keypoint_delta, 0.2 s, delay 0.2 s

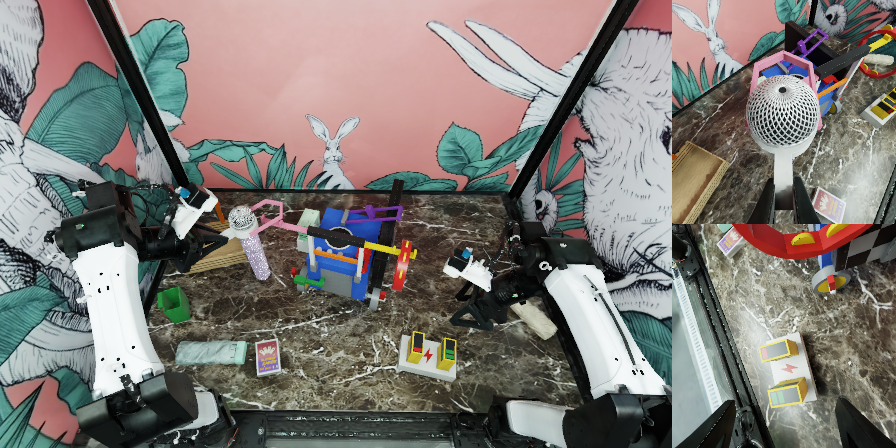R 261 666 319, -60 80 3, 44 29 85, 71. L -224 538 402, 65 56 52, 64 -3 -77, 12. Camera 888, 0 77 63, 100 -1 0

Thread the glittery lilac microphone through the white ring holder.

R540518526522528515547512516 L489508509484505515498503496
